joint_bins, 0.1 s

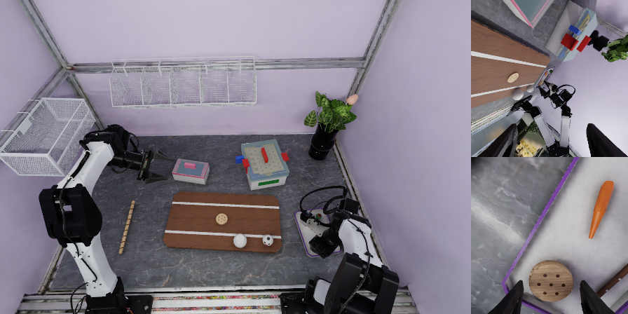R joints -26 71 35 -49 -11 -66, 184 -357 22, 16 14 -98, 64 -77 -1, 57. L joints 2 114 103 -75 61 -36, 392 172 207, 6 -88 -48, 56 -37 74, 68. Camera -118 -63 881, 64 -1 -77, -2 -100 -1

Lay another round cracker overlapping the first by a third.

128 128 128 128 128 128 162 130 127 121 129 134 125 196
